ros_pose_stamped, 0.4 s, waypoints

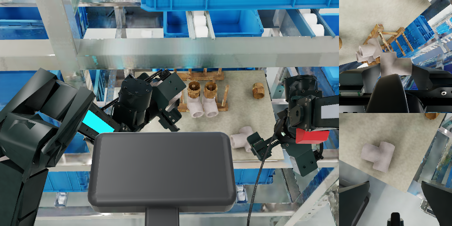R 369 -263 56, 34 5 -94, 46 -88 12, 83. L 484 -12 87, 77 -46 -44, 64 63 44, 62. Camera -47 -7 799, 55 -1 -83, -2 -100 0
right_pose: {position: {x: 0.3688, y: -0.2628, z: 0.0562}, orientation: {x: 0.953, y: 0.245, z: 0.175, w: 0.018}}
right_gripper: {position: 0.0827}
left_pose: {position: {x: 0.4838, y: -0.0115, z: 0.0866}, orientation: {x: 0.428, y: 0.734, z: -0.006, w: 0.527}}
left_gripper: {position: 0.0619}

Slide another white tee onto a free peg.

right_pose: {position: {x: 0.3689, y: -0.2627, z: 0.0561}, orientation: {x: 0.954, y: 0.245, z: 0.175, w: 0.018}}
right_gripper: {position: 0.0838}
left_pose: {position: {x: 0.5174, y: -0.0254, z: 0.1135}, orientation: {x: 0.205, y: 0.767, z: -0.163, w: 0.586}}
left_gripper: {position: 0.0486}
